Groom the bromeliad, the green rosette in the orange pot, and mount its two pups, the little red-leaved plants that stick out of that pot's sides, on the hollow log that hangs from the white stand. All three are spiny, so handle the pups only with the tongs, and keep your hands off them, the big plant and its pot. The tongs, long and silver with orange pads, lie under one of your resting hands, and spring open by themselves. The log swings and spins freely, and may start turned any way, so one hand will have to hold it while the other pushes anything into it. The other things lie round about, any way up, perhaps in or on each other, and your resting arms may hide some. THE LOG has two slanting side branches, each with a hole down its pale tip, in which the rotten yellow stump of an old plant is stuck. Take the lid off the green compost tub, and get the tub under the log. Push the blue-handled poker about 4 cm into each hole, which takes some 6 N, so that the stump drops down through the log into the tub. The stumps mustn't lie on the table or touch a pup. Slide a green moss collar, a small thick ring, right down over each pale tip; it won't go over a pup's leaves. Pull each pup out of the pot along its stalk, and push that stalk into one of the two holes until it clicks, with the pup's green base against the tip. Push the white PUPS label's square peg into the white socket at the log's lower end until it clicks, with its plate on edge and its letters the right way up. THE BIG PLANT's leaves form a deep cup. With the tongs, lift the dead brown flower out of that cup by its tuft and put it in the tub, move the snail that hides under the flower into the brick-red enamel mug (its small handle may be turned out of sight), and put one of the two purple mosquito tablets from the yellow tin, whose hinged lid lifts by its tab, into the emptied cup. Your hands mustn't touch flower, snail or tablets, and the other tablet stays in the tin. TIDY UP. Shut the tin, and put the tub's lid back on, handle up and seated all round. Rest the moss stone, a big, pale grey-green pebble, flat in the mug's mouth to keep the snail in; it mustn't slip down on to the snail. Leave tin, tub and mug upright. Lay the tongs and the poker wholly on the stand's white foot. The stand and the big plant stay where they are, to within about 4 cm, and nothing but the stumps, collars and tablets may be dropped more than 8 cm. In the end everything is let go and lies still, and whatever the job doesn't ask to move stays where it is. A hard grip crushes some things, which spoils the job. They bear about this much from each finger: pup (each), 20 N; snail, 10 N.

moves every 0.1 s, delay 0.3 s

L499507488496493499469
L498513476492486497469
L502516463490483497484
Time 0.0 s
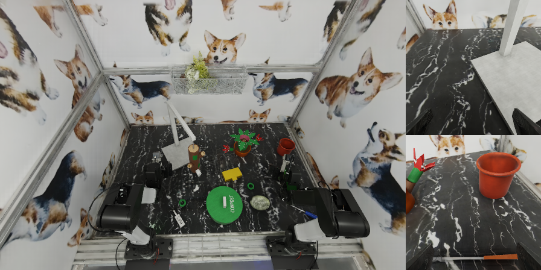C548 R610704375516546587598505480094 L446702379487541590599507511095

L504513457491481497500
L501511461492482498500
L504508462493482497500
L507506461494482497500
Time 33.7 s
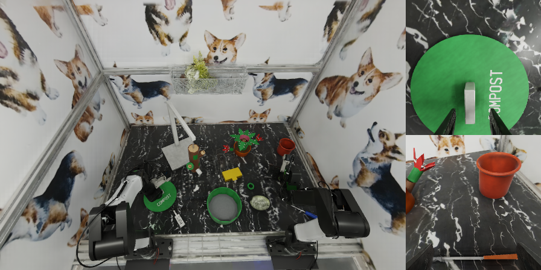C548 R610704375516546587598505480094 L450710338519597518568500427040

L524481466492487502500
L520484470493487503500
L521484474494485503500
L523483477495483503500
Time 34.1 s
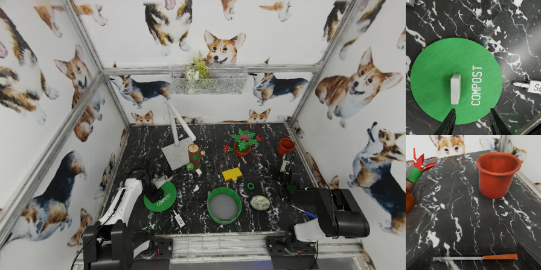C548 R610704375516546587598505480094 L456702332519597517572498430040

L522483482497483503500
L525484488498483502500
L528487492498483502500
L534489495498485501500
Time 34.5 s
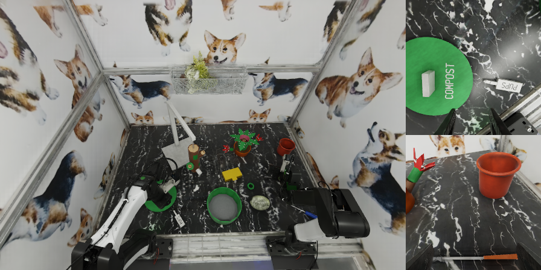C548 R610704375516546587598505480094 L466697324518597514576496435040

L536493501497485501500
L537496505496484501500
L539498509496484502500
L540502513496484502500
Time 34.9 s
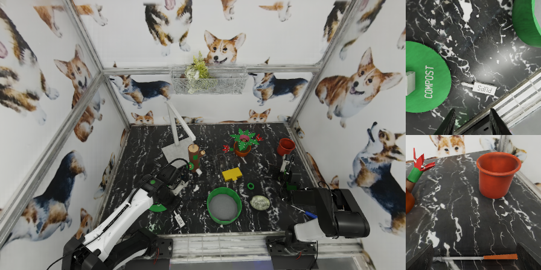C548 R610704375516546587598505480094 L478693319518598512579493440040

L541505517496484502500
L537507518496484502500
L536507519496485502500
L532506518497486502500
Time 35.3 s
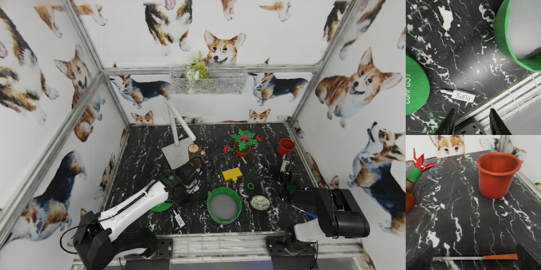C548 R610704375516546587598505480094 L491693320515599505584490447040

L528505516497488502500
L523505513497490502500
L516504509498492502500
L513504507498493502500
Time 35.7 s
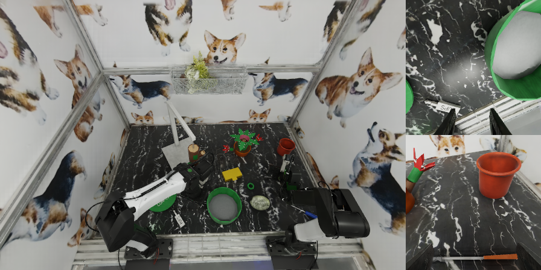C548 R610704375516546587598505480094 L502696325513599501590489458040

L511504505499494503500
L511504506499495503500
L509505505499495503500
L508505505498495503500
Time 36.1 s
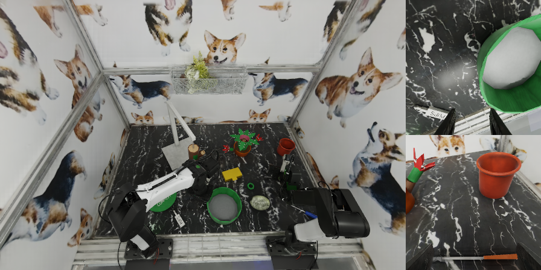C548 R610704375516546587598505480094 L508697327513599499593488464040

L507505505498495503500
L507505504498496503500
L504504502499497503500
L502503501499498503500
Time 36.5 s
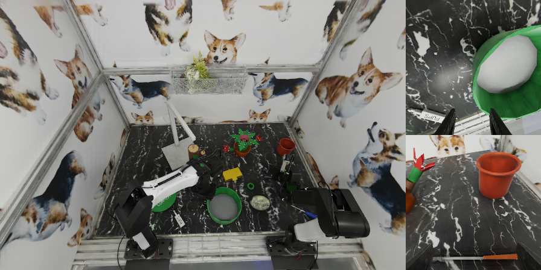C548 R610704375516546587598505480094 L511698329512599498594488467040

L500503501500498503500
L499503501500498503500
L499503500500498503500
L499503501500498503500
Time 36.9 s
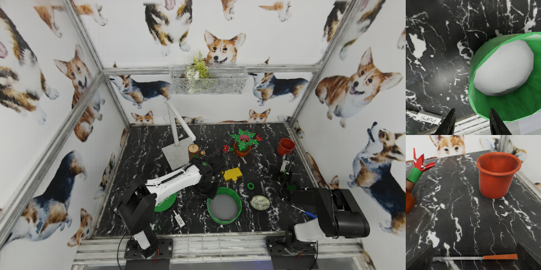C548 R610704375516546587598505480094 L512698329513599497594487469040

L499503501500499503500
L498502501
L498501501
hold
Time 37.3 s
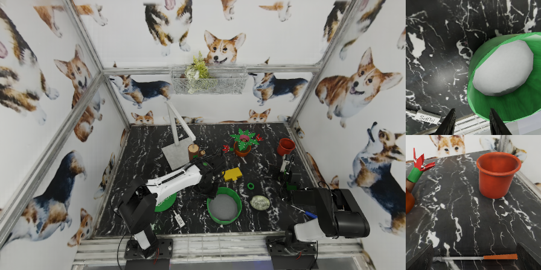C548 R610704375516546587598505480094 L513698329512599497595488470040

hold
hold
hold
hold
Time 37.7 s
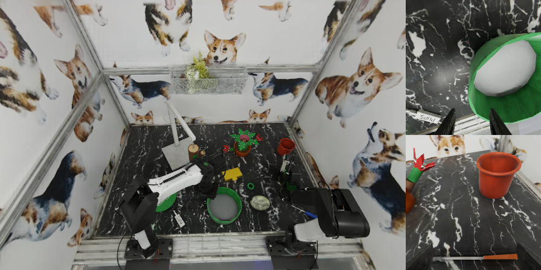C548 R610704375516546587598505480094 L512699329511599496595489470040

hold
L503510503501501500491
L504517506502501499491
L504519506502501499495
L501522503
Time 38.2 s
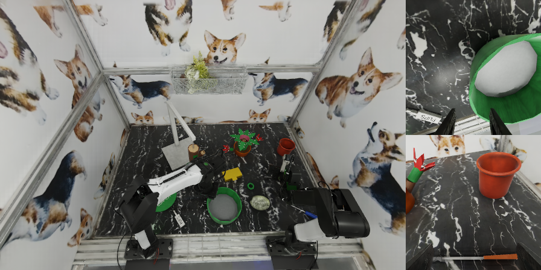C548 R610704375516546587598505480094 L512699330510599497595489470038

L499522500
L498521498500501501500
L498518498
L499516498
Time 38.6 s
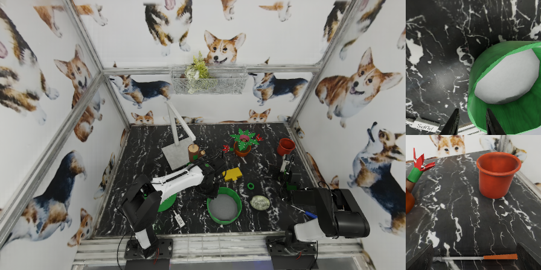C548 R610704375516546587598505480094 L514703331511599498595489470032

L498515498
L497516498
L497516497499501501500
L497515497
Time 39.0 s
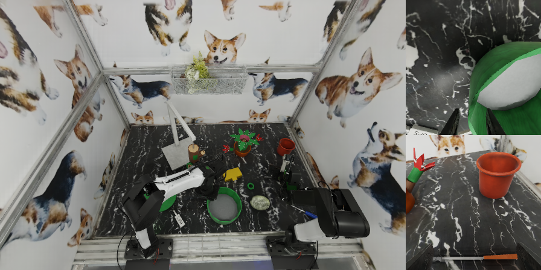C548 R610704375516546587598505480094 L514707331510599499595490470032

L498512497
L498510497
L497508497
L497508497
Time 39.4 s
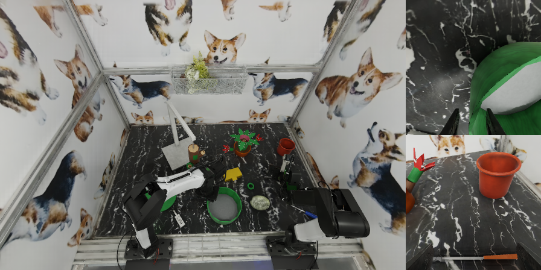C548 R610704375516546587598505480094 L513709331510599498595490470032

L496508497
L496508497
L497506497
L498503499
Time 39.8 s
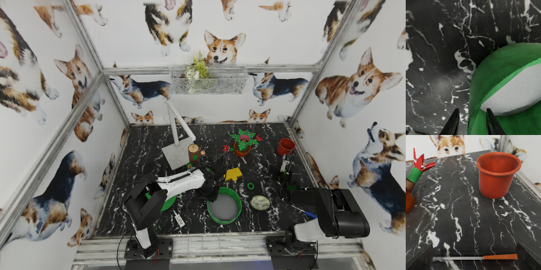C548 R610704375516546587598505480094 L514710331511599499595490470032

hold
hold
hold
L500500500499500500491
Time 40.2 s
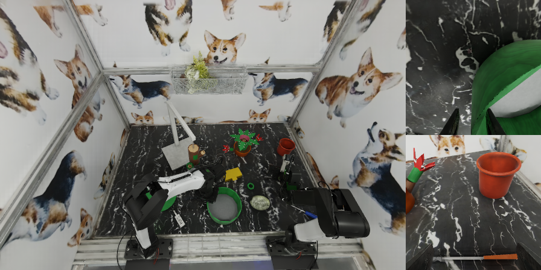C548 R610704375516546587598505480094 L513711330510600498595490469032

L500500500499499500491
L500500500499499500483
L500499499500500500485
L501499499500500500488
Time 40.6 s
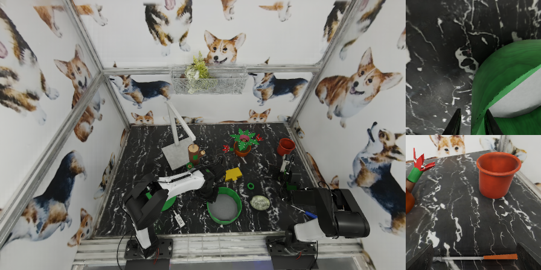C548 R610704375516546587598505480094 L513712330510600498594490469025

L500499499500500500492
L499499500500499500495
hold
hold
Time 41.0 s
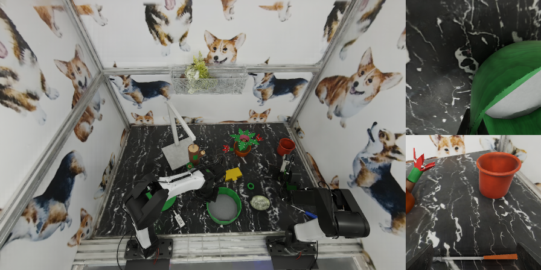C548 R610704375516546587598505480094 L513712330509600498594490469006

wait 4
L497492499
L493484497499499501496
L481482491499498501496
L471480486500497500496
L464480483501496499496
L460482482501496499496
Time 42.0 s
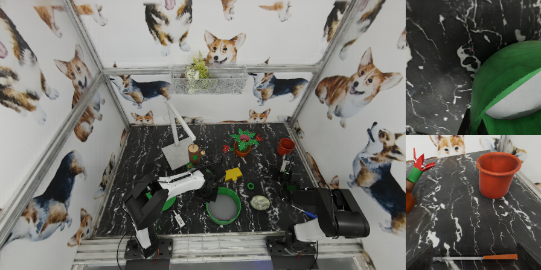C548 R610704375516546587598505480094 L511711329508600497595492469006

L473487488
L473489488500498499496
L471490487
L476492489
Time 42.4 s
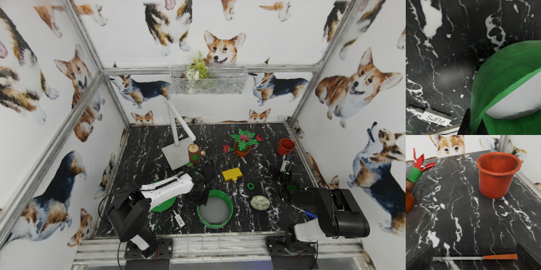C548 R610704375516546587598505480094 L500707323507600496596492473006

L474490491501500498496
L472490495501500497496
L468492504502499497496
L469492512503499496496
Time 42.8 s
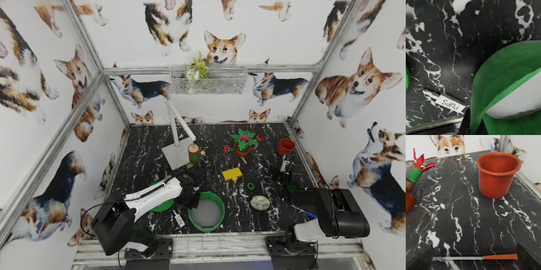C548 R610704375516546587598505480094 L491705319507600496597493477006

L478495525503499496496
L484498534503499497496
L493498529502500497496
L499498537503501496496
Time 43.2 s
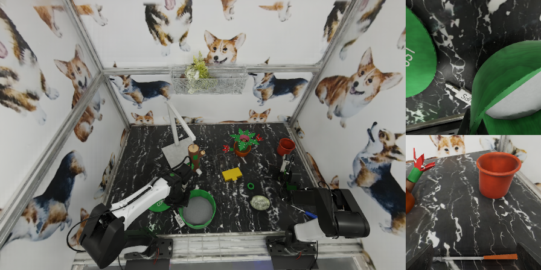C548 R610704375516546587598505480094 L480703322508600499598492483006

L502496544505500496496
L501498551504499496496
L501499553504499496496
L501500553504499496496
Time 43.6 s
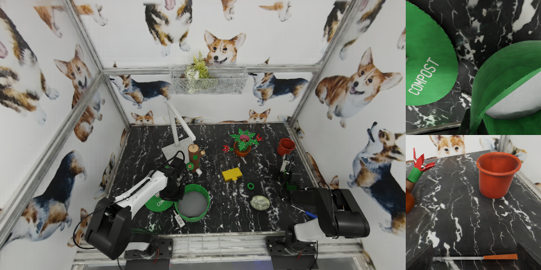C548 R610704375516546587598505480094 L475705329507600497599493488006

L501499552504499496496
L501499550504499497496
L501499546504500497496
L502498537503500497496
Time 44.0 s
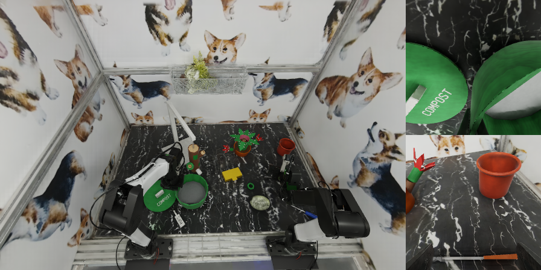C548 R610704375516546587598505480094 L473707343507600497599493493006

L502499531503500497496
L502498527503500497496
L502499524503501497496
L502498523503501497496
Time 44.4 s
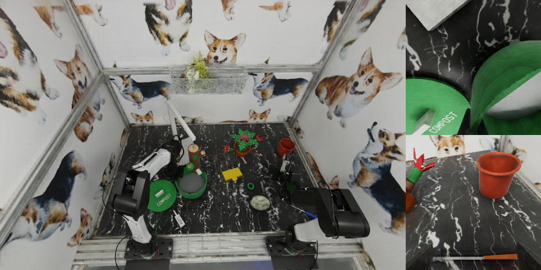C548 R610704375516546587598505480094 L472708355507600498600493495006

L503498520504501497496
L503500516503501497496
L503502512503501497496
L503504511502501497496
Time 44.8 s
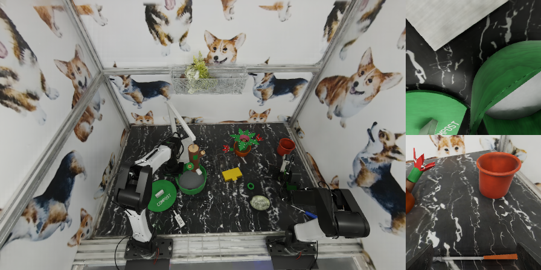C548 R610704375516546587598505480094 L471709360507600498600493497006

L503505511502501497496
L503504509502501497496
L503502508502501497496
L503501508502501497496
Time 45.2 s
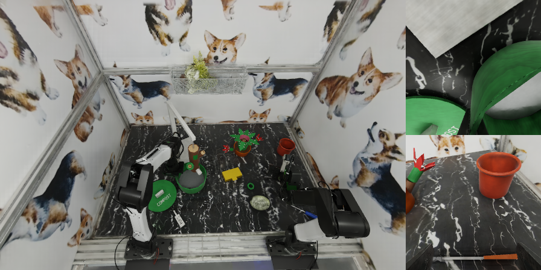C548 R610704375516546587598505480094 L471711362507600498600493497006

L503501506502501497496
L503500505501501497496
L503500505
L502500503
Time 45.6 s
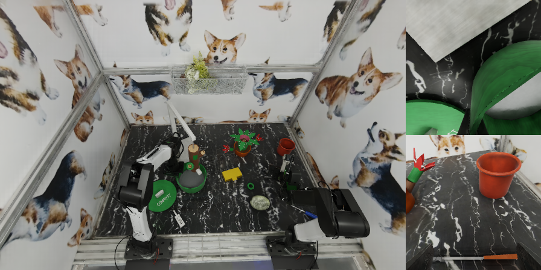C548 R610704375516546587598505480094 L471711362508600499600492497006

L502500503
L502500503
L502500503
L502500502
